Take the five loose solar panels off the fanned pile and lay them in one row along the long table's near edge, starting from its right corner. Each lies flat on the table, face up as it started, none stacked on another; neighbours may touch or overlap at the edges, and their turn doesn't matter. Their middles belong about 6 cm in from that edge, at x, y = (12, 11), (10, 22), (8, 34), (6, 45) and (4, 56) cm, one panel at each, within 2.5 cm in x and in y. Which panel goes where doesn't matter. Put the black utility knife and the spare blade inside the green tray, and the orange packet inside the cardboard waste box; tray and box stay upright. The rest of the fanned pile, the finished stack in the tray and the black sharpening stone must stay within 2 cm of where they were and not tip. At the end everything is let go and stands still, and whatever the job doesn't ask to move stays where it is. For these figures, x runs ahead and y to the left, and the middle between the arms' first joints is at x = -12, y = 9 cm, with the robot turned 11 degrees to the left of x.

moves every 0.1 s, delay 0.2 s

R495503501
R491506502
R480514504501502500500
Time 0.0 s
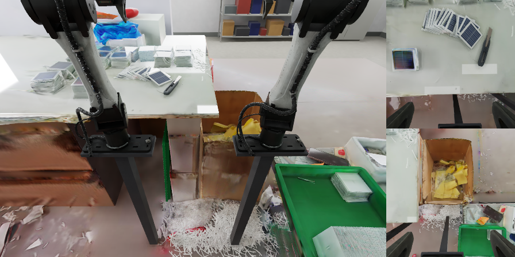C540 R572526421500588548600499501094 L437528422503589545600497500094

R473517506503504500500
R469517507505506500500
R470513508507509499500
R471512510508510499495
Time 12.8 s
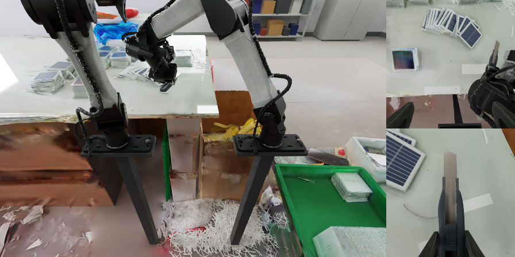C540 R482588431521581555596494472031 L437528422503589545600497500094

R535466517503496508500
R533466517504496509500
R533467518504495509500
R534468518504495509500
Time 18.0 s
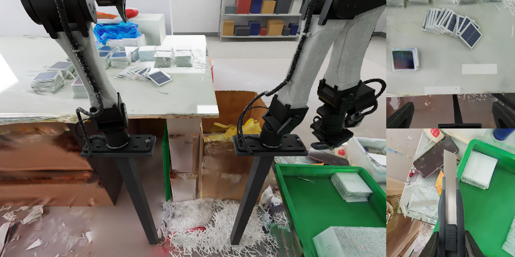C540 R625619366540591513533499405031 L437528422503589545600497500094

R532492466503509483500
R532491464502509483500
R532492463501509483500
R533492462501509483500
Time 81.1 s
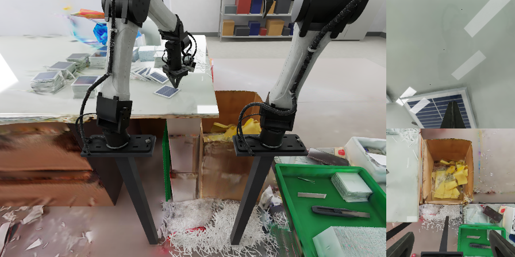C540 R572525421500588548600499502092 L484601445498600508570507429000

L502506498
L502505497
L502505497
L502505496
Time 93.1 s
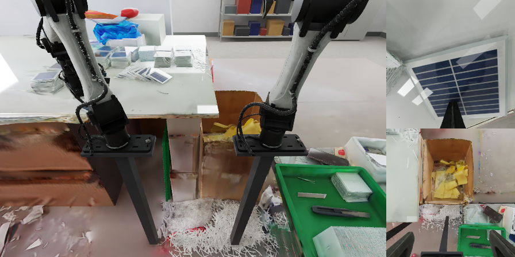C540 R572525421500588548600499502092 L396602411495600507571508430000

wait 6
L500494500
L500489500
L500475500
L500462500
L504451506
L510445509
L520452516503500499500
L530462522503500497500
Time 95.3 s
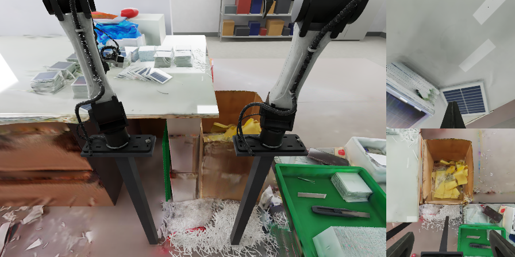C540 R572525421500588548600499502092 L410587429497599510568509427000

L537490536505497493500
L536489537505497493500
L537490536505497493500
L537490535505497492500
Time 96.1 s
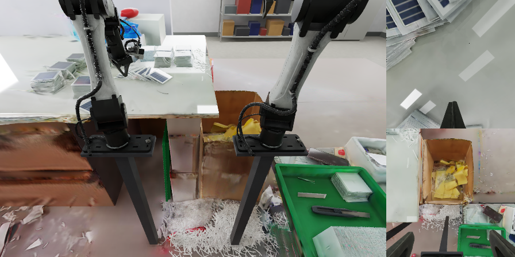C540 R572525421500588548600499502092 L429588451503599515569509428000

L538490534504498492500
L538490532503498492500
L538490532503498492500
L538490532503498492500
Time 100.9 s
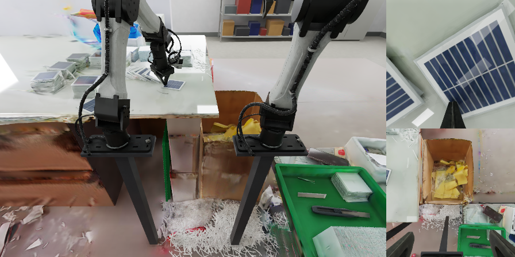C540 R572525421500588548600499502092 L470602455505598518568510428000

L480502463489499506500
L480503464489499506500
L480502463489499506500
L481503465489500506500
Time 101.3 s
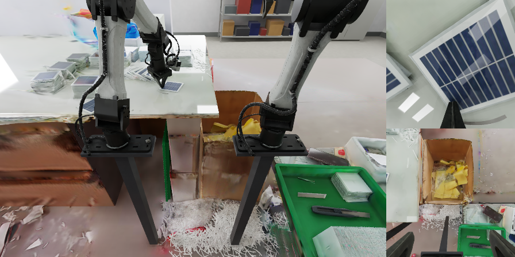C540 R572525421500588548600499502092 L467602450502599515569510428000

L482504466490500506500
L483503467490500506500
L483502467490500505500
L483502468490500505500
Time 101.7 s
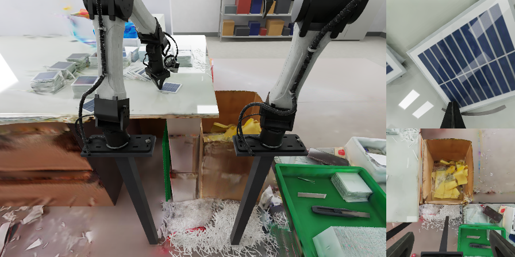C540 R572525421500588548600499502092 L465602446500599514569510428000

L484502469490500505500
L486502472490501505500
L487501474490501504500
L488501474490501504500
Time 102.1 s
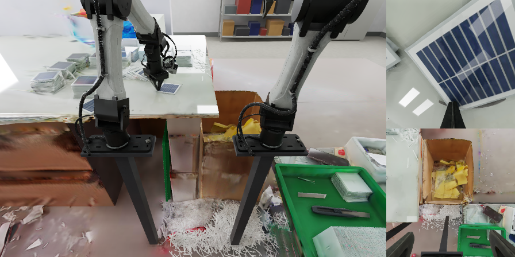C540 R572525421500588548600499502092 L463602444498599513569511429000

L488500475490501504500
L500500500500500500500
hold
hold
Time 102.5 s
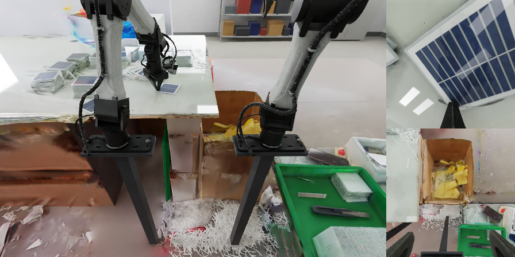C540 R572525421500588548600499502092 L463602444498599513569511428000

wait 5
L499494499
L499488499
L504477502
L509466504
L522466512501500498500
L533472518502499497500
L542482518501499497500
L544492516499498497500
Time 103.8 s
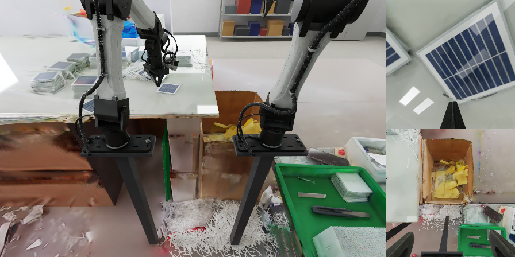C540 R572525421500588548600499502092 L465597446498599513569511428000

L540496514498497496500
L534495513499497496500
L527493510500497496500
L520497506500497496500
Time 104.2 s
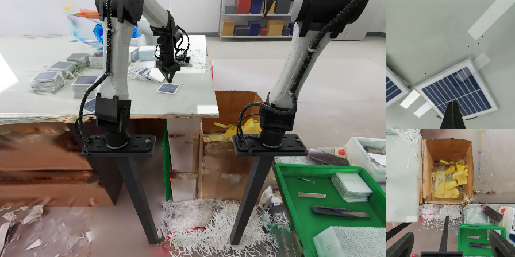C540 R572525421500588548600499502092 L478597452500599513568510427000

L514501503500498497500
L511504503500498497500
L511503504501499497500
L511501505502499496500
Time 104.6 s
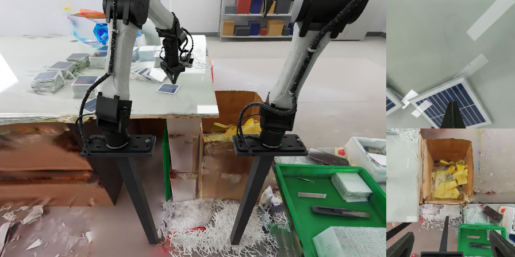C540 R572525421500588548600499502092 L481600453500599512569509429000

L511501504502499496500
L510502504502499497500
L510505502501500497500
L509507500
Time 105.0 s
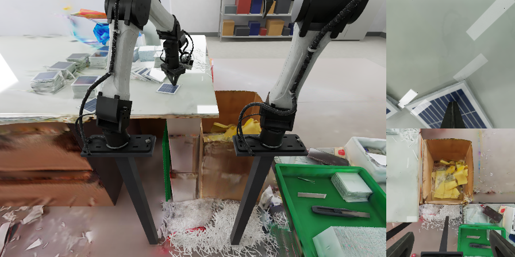C540 R572525421500588548600499502092 L482602454500599511570508429000

L509504500
L509504499
L508504499
L509504499
L509504499
L508504499
L508504500
L509504499
L506504494500500498500
L503504489499500499500
L499503479497500501500
L494503470495500503500
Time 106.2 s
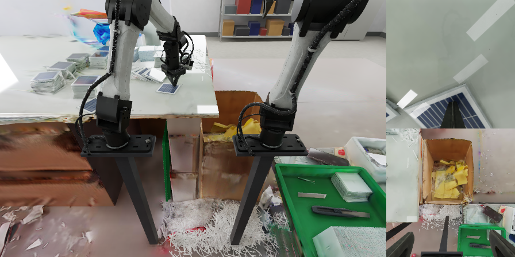C540 R572525421500588548600499502092 L482602454500599512570509429000

L487502464493500504500
L479503459491500505500
L473502460491500504500
L469502462492500504500
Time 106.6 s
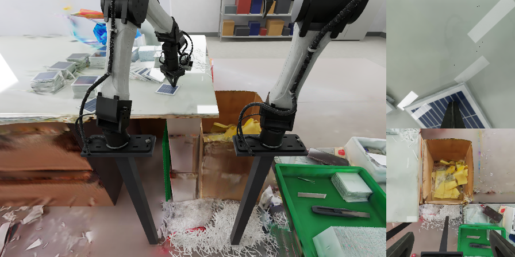C540 R572525421500588548600499502092 L481602451500599514570510429000

L465503464493500503500
L463504467494501503500
L463503469494501503500
L465501469494502503500
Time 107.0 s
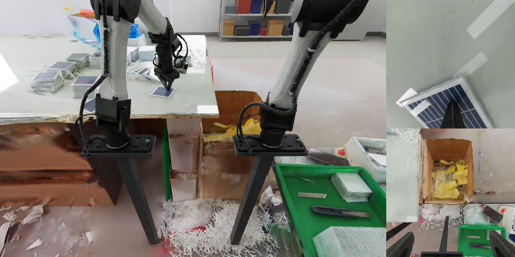C540 R572525421500588548600499502092 L474602443499599512570509430000

L465502469494502503500
L465500469494502503500
L465499469495502503500
L466498469495502503500
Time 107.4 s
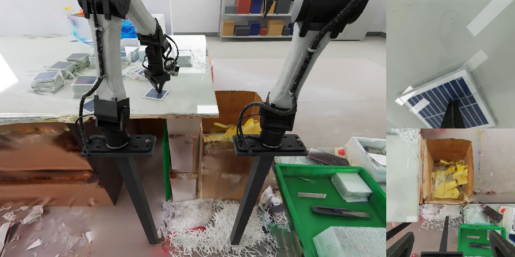C540 R572525421500588548600499502092 L465602437499599510571508430000

L466497469495502503500
L467497471496502503500
L467498472497503503500
L467498473497503502500
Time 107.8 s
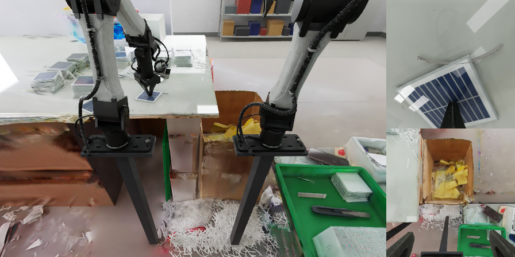C540 R572525421500588548600499502092 L455602430498600508571507430000

L468498474497503502500
L469498475497503502500
L470498475498503502500
L471497475498504502500
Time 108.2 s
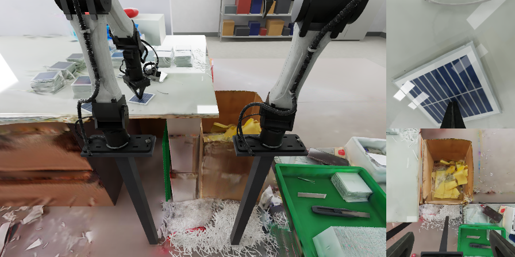C540 R572525421500588548600499502092 L445602424497600507572507431000

L478498480498504502500
L482500482498504502500
L485499484498503502500
L485498483498502502500
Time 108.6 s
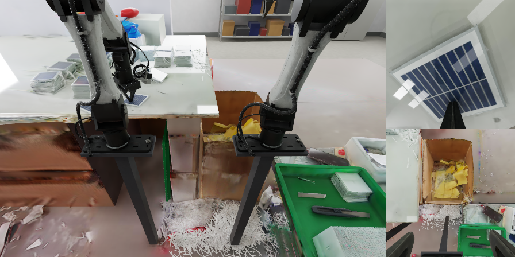C540 R572525421500588548600499502092 L438602419497600506571507430000

L485497483498502502500
L488497485498502502500
L490497486498502502500
L491496487498502502500
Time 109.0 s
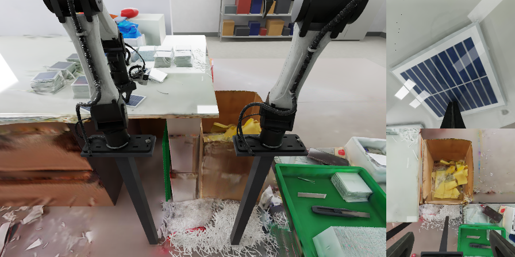C540 R572525421500588548600499502092 L434602417497600507571507430000

L490496486
L489496486
L492496487
L495497489
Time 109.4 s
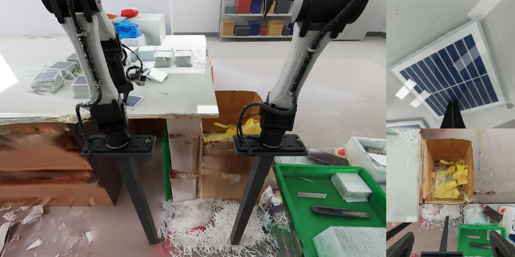C540 R572525421500588548600499502092 L431602416496600506570507429000

L498497491
L498497491
L500500500500500500500
hold
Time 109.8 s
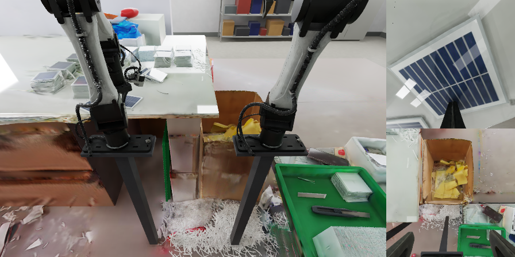C540 R572525421500588548600499502092 L430602415496600506570507429000

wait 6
L500495500
L500491500
L502481502
L504470504
L512470513
L519473522501499501500
L519479518
L517491514
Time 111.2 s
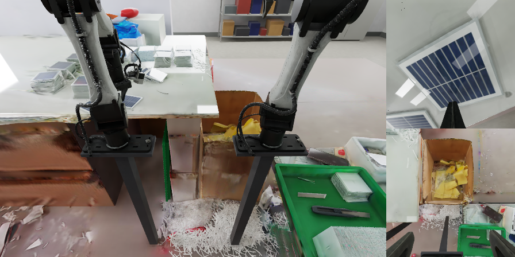C540 R572525421500588548600499502092 L431599417495600505570507428000

L514500510499496500500
L513500511
L509501512
L503500513503498500500
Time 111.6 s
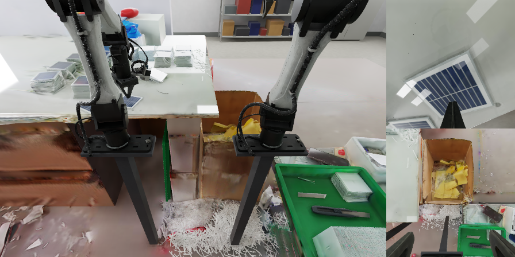C540 R572525421500588548600499502092 L437599420495600503569505428000

L501501513504498501500
L501501512504499501500
L501501511505499501500
L502502509504499500500
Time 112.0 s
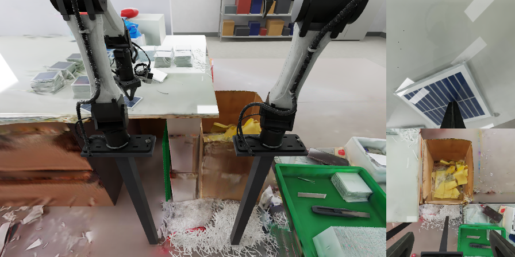C540 R572525421500588548600499502092 L438602420495600501570504429000

L503504506503499500500
L503506504
L503505503
L503505502
